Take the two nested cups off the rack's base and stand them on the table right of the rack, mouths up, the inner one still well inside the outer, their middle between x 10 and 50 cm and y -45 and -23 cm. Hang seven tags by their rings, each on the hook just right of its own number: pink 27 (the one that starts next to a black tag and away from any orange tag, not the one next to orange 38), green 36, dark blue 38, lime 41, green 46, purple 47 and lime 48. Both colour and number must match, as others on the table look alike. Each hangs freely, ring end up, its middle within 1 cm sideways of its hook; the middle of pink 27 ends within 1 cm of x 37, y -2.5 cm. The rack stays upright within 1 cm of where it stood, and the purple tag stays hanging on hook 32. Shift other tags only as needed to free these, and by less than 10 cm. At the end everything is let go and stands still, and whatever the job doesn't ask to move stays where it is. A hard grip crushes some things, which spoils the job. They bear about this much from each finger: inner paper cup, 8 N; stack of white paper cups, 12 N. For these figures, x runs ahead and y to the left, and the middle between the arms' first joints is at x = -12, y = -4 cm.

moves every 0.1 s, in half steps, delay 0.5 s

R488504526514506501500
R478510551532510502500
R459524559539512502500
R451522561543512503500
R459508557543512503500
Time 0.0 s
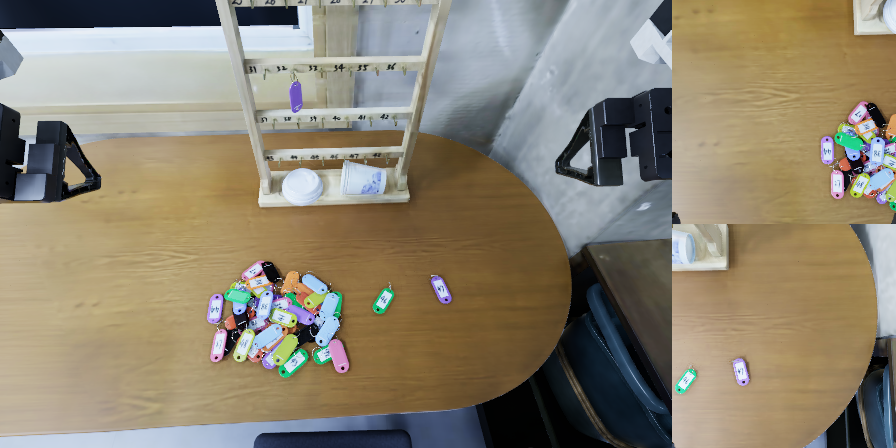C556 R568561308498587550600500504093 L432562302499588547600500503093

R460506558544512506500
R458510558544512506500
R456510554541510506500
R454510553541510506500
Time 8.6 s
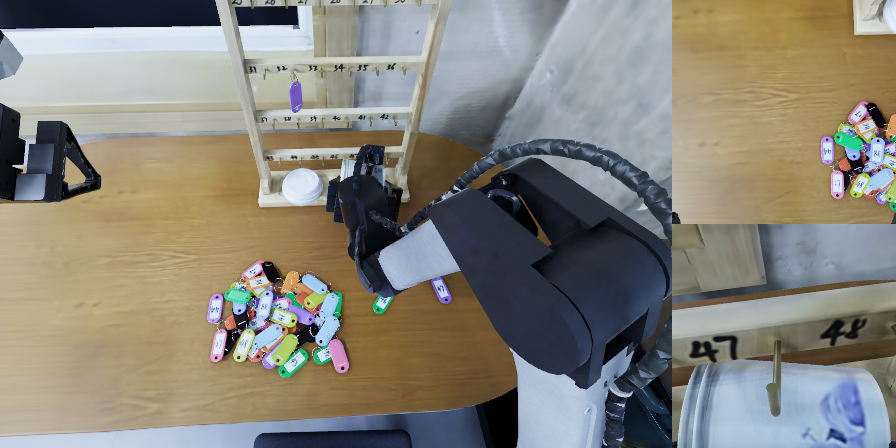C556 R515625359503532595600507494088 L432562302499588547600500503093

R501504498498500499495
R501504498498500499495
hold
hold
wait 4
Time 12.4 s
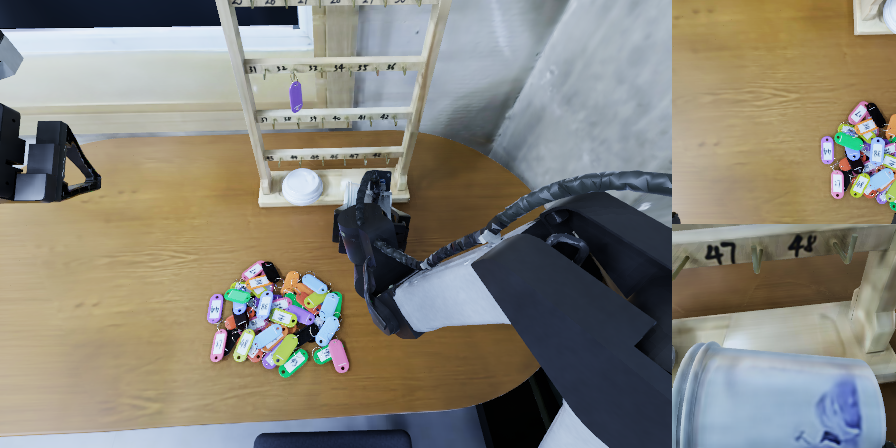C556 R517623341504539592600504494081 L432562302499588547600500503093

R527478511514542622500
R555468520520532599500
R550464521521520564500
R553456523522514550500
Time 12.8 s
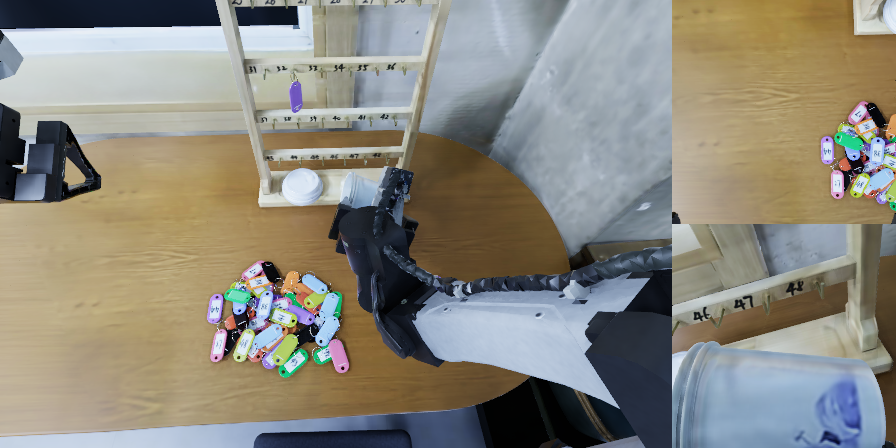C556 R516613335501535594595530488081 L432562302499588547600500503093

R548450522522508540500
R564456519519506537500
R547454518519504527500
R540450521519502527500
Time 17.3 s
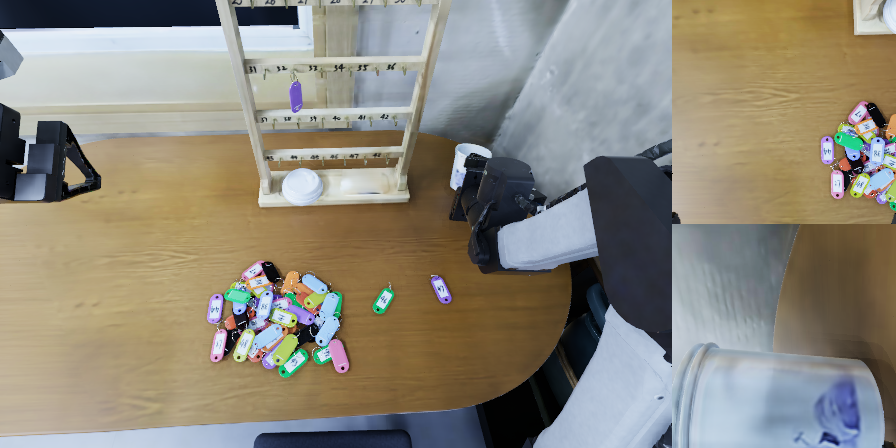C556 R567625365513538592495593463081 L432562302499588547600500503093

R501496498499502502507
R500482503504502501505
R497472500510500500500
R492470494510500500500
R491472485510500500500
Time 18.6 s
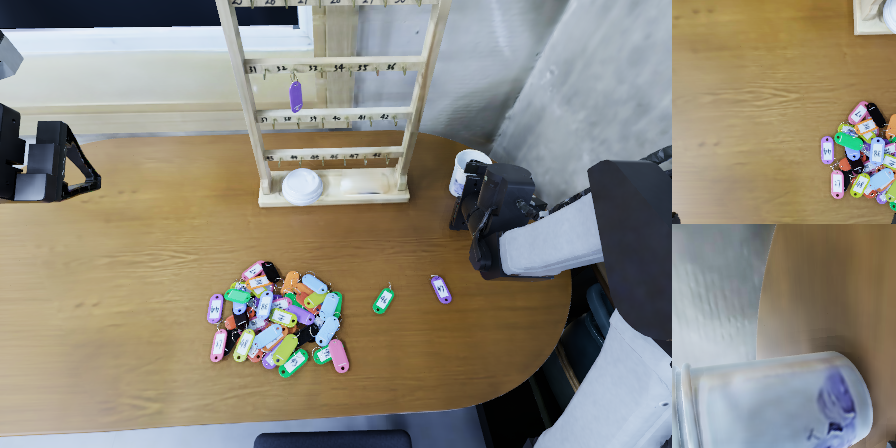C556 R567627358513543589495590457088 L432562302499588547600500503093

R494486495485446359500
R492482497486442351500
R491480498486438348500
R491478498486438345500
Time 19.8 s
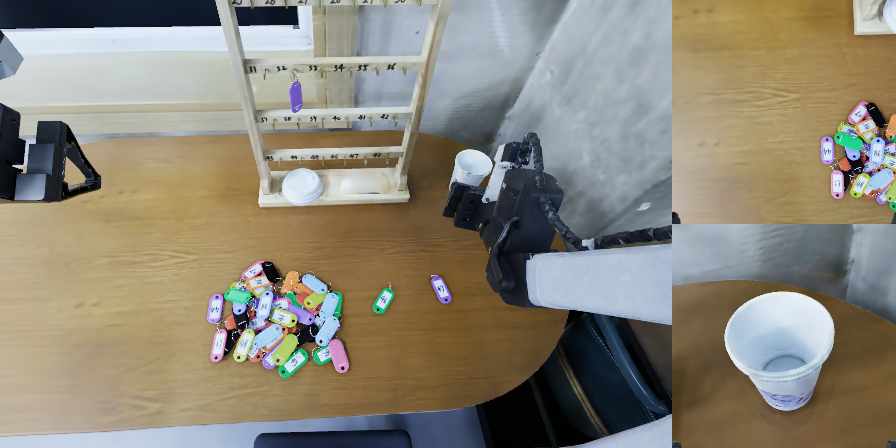C556 R566619347513545588599503483088 L432562302499588547600500503093

R468494443483482502495
R466500436478482503495
R463510421472480504495
R461514409465478503495
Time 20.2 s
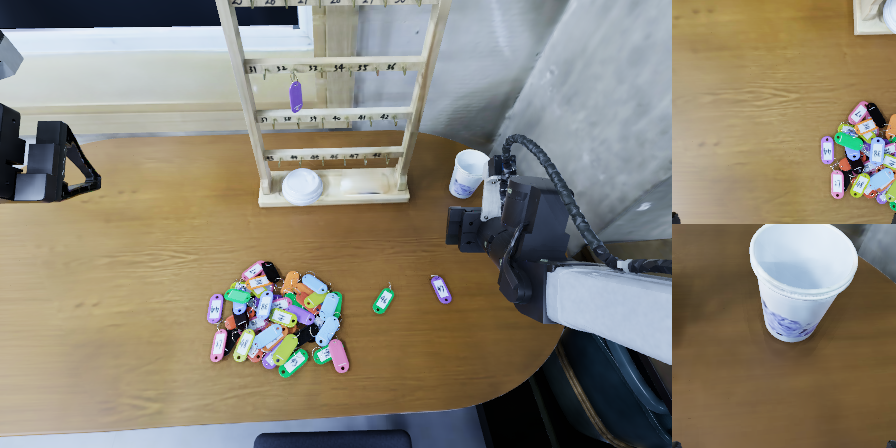C556 R564621336508560580599491497087 L432562302499588547600500503093

R465506428474480505495
R465504425472480504495
R463500426474480505495
R467492444482482504495
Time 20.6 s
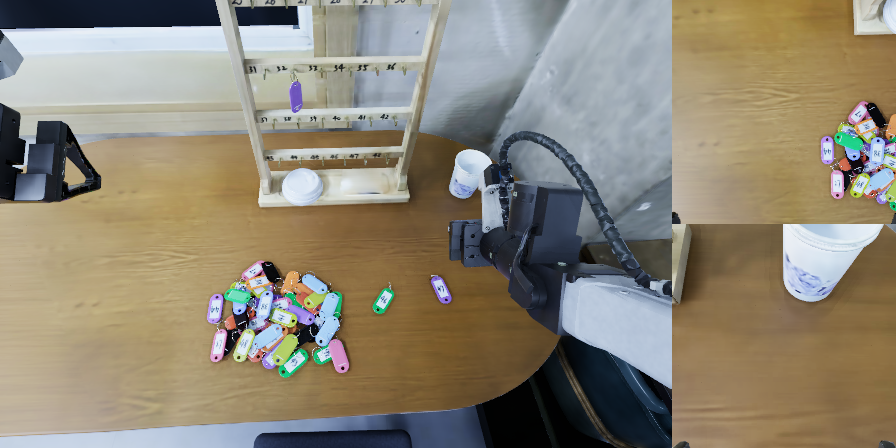C556 R562622328504568573599490504080 L432562302499588547600500503093

R468482453486484505495
R471482462488486503495
R471480465489486504495
R475478470494488505495
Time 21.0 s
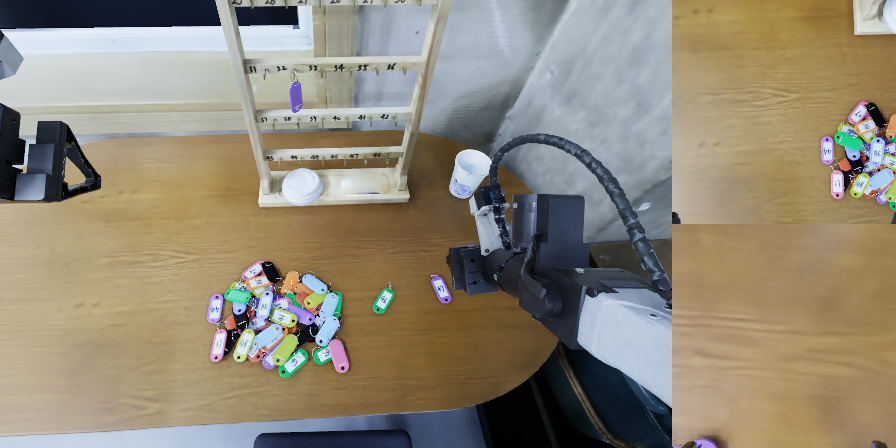C556 R558626314497583556599493514073 L432562302499588547600500503093

R479478481498490506495
R477476487501490506495
R478474493504490505495
R476472494505490504495
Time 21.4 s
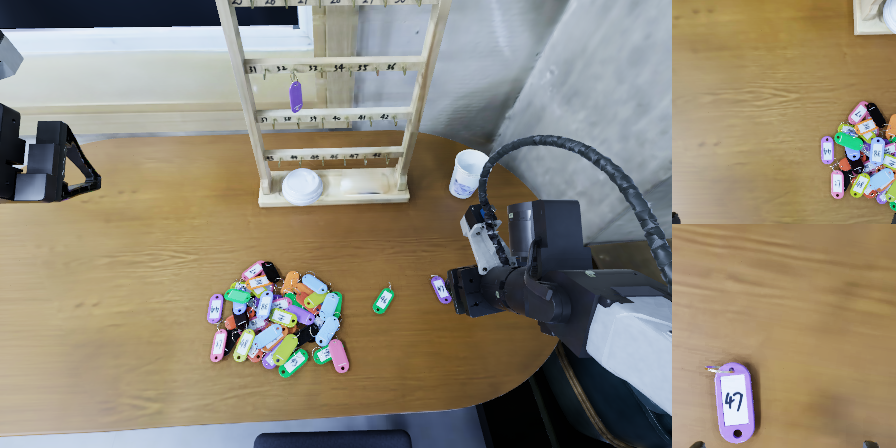C556 R555627305494589545598496521066 L432562302499588547600500503093

R475472496505490504495
R477472497505490504495
R479472501506492505495
R482474504509494505495
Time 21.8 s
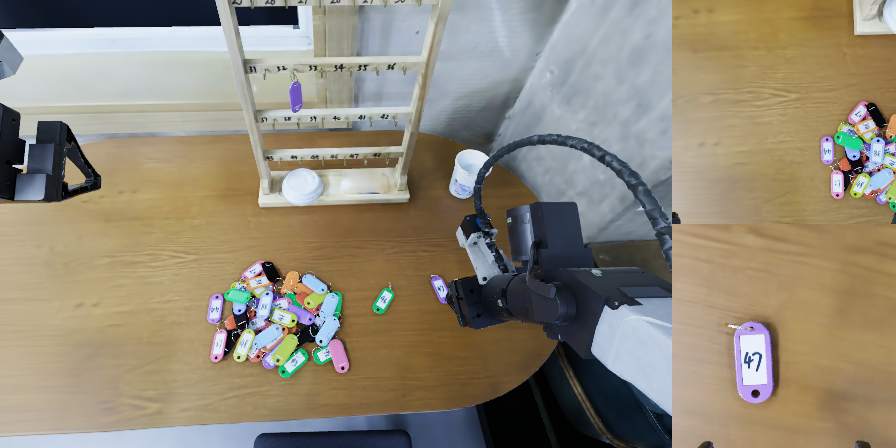C556 R554627301492592538597498525060 L432562302499588547600500503093

R483474509511496506495
R485474513512496504495
R485474513512496504495
R485474516514496505495
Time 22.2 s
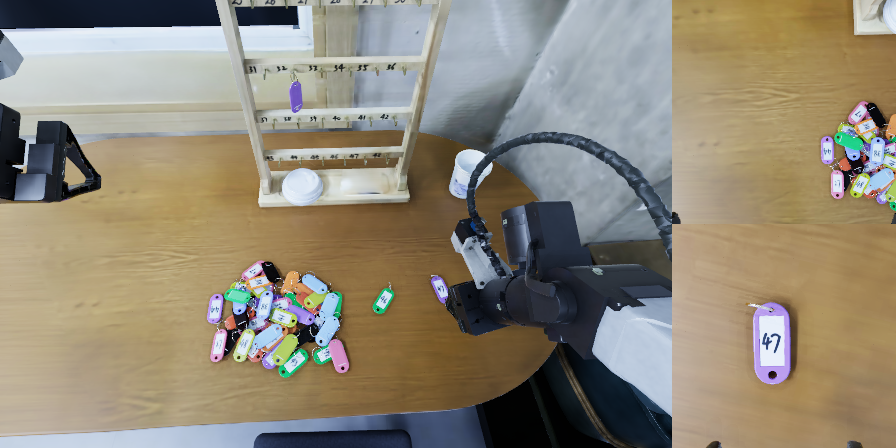C556 R553627298491593535596499528054 L432562302499588547600500503093

R485474516514496505495
R489478514512498504495
R492484514509498502495
R495492509
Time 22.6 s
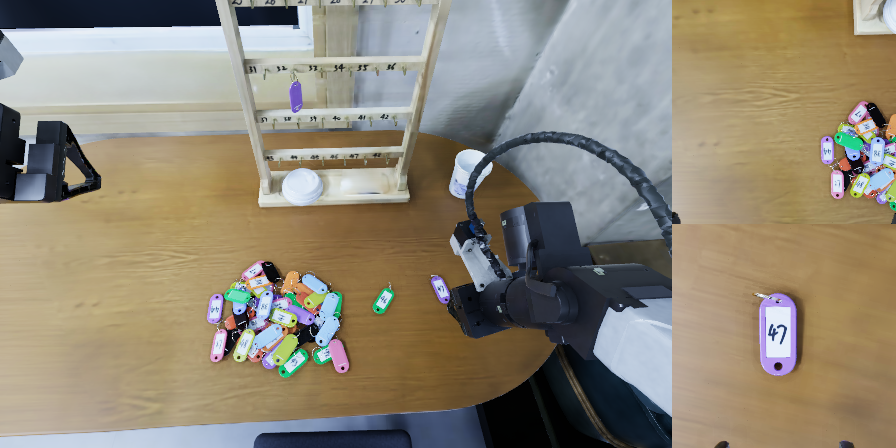C556 R552627297491594533596499528047 L432562302499588547600500503093

R500496507
R499498504
hold
hold
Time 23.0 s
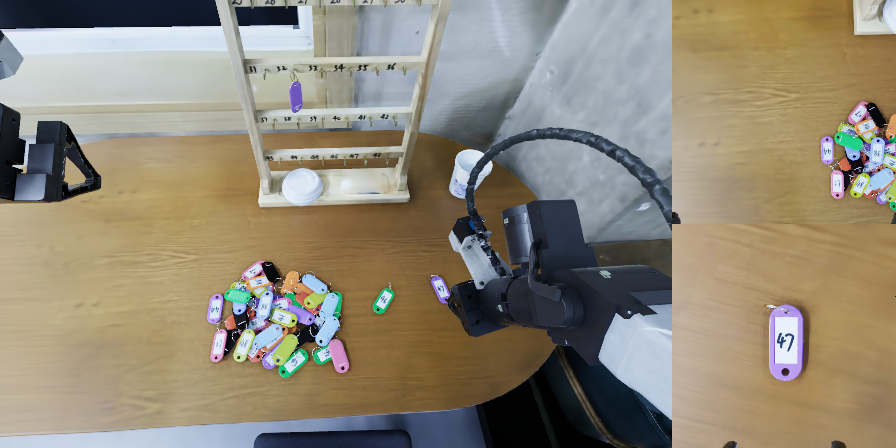C556 R551624298489592537595500530040 L432562302499588547600500503093

hold
hold
hold
R497520523506504502500
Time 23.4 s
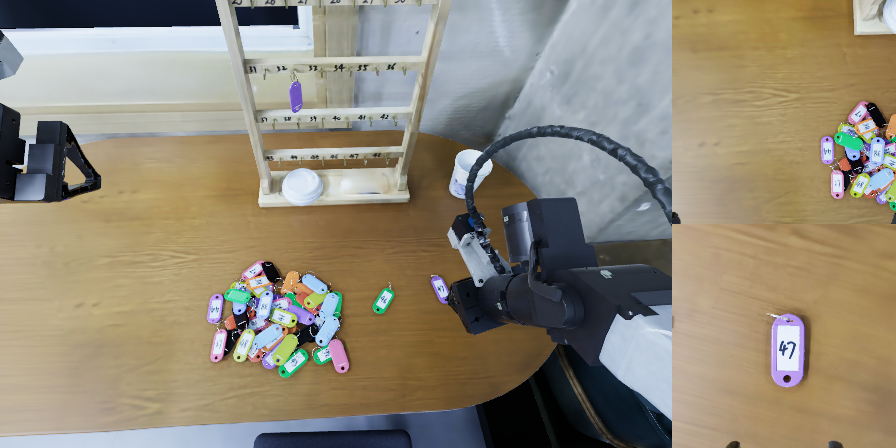C556 R550624299488592538595499531039 L432562302499588547600500503093

R493536542513504503500
R491550551515506504500
R491554544513506503500
R495540536513506503500
R500532520507504500500
R504532501500504500500
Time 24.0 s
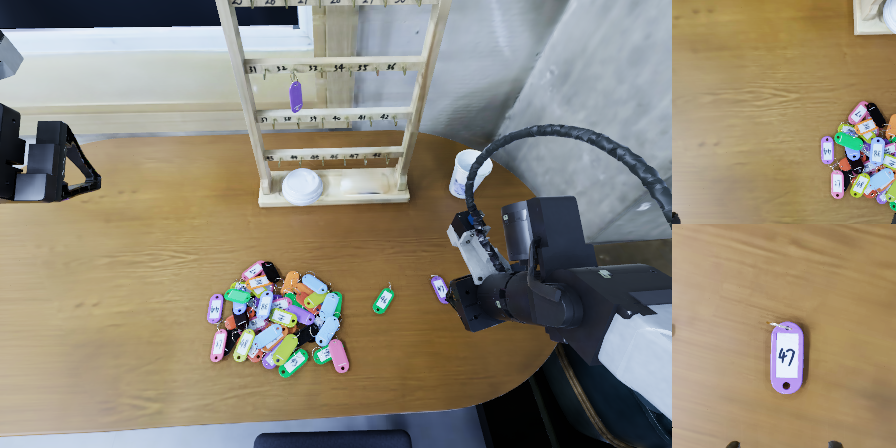C556 R550624301488590541595499530039 L432562302499588547600500503093

R505538486494502498500
R507542478490502497500
R506538476490502497500
R507536478490502497500
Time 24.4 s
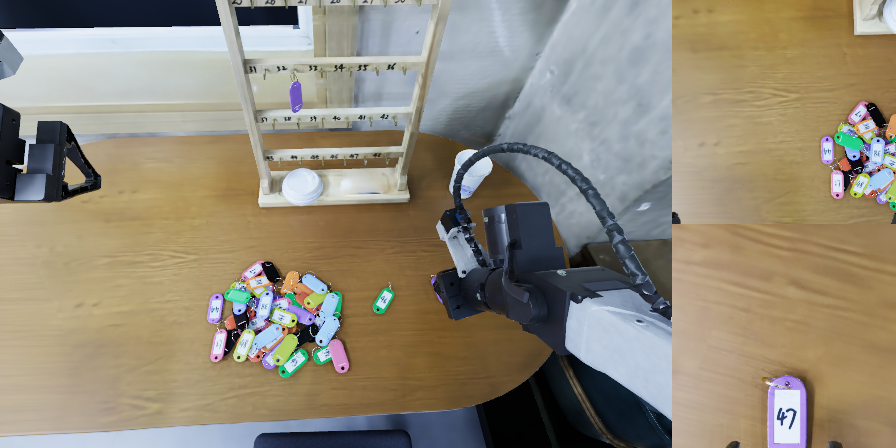C556 R548630309486587547596499529039 L432562302499588547600500503093

R507536478490502497500
R507540475490502497500
R507540475490502497500
R507534478490502497500
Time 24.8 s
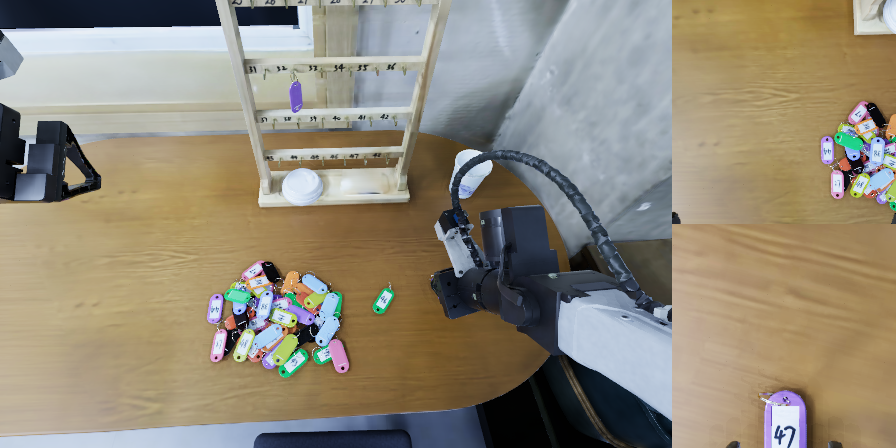C556 R548632309486587547596499529039 L432562302499588547600500503093

R506528482491502498500
R506524482492502497500
R506522482494502498500
R506522482492502497500
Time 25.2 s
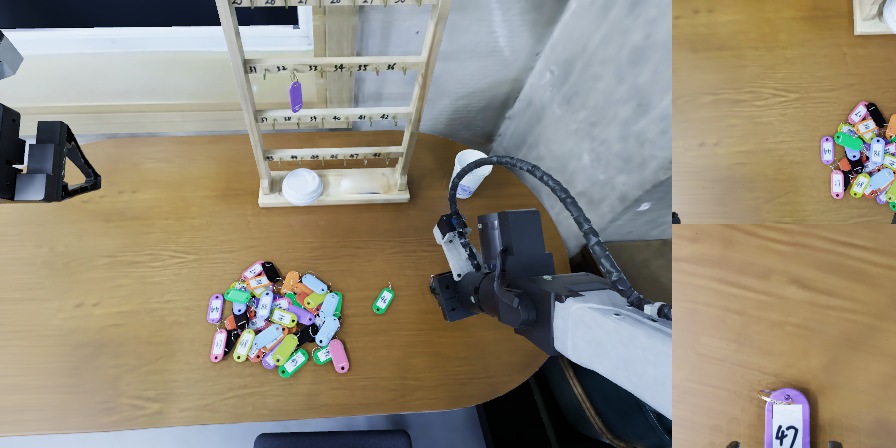C556 R548635308487588545596500529039 L432562302499588547600500503093

R506522482492502497500
R507520485494502498500
R504514488
R504506495
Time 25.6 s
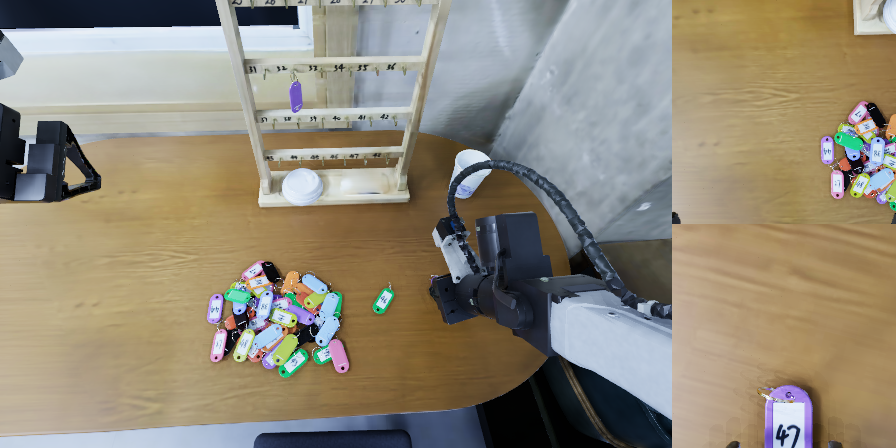C556 R548635308487588545596500529039 L432562302499588547600500503093

R504504495
R502504494
R502504494
R502504494
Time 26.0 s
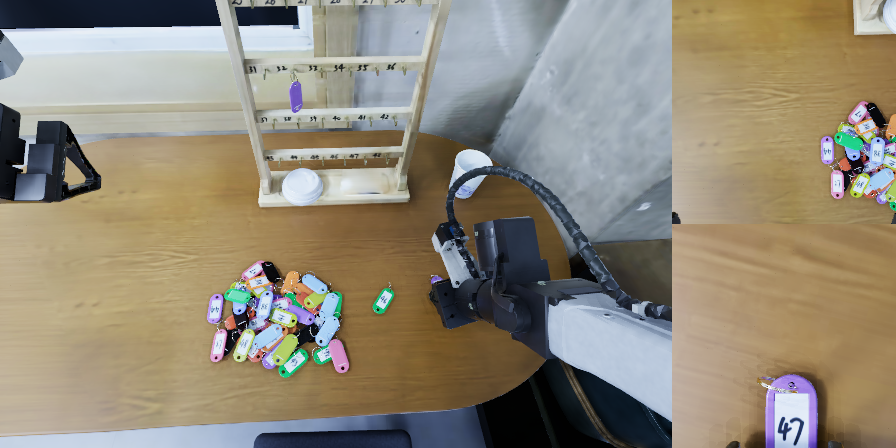C556 R548637306487589543596500529039 L432562302499588547600500503093

R502504494
R502504494
R502504494
R502504494
R502504494
R502504494496500499495
R502504494496500499495
R502504494496500499492
R504504495496500499492
R502504494496500499492
R501504496497500498492
